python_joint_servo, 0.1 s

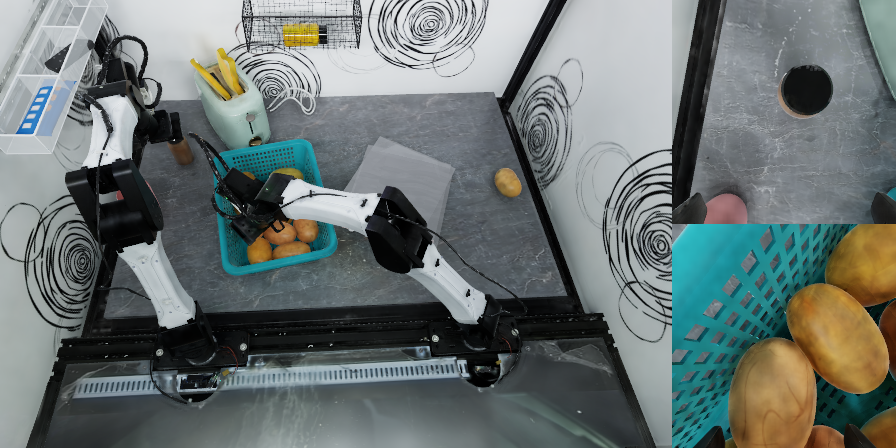R joints 61 139 122 -47 6 14, 287 199 66, 31 33 -89, 73 -68 0, 69. L joints 13 117 109 -57 0 2, 479 422 168, 41 8 -91, 20 -98 0, 91. Camera -198 27 901, 49 -3 -87, -5 -100 1
right.servo_j([1.061, 2.426, 2.130, -0.828, 0.113, 0.237])
right.gripper.move(0.069)
left.servo_j([0.234, 2.041, 1.905, -1.000, 0.008, 0.034])
left.gripper.move(0.091)

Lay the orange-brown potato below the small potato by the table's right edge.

right.servo_j([1.052, 2.469, 2.133, -0.777, 0.080, 0.234])
